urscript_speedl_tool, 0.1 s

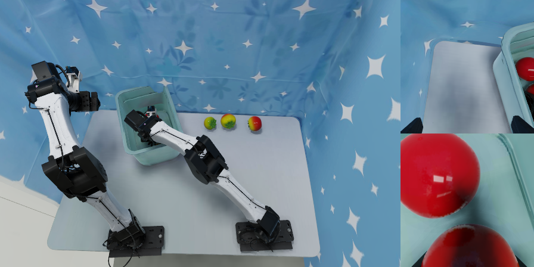R -215 883 540, -4 86 52, 100 1 7, 68. L -431 657 530, -4 85 53, 100 0 7, 86. Camera 915, -2 85 52, 100 2 0

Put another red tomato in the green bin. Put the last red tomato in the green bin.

speedl(in_tool([0.000, 0.000, 0.000, 0.00, 0.00, 0.00]), a=5) # right
rq_move(88) # right
speedl(in_tool([0.000, 0.000, 0.000, 0.00, 0.00, 0.00]), a=5) # left
rq_move(19) # left
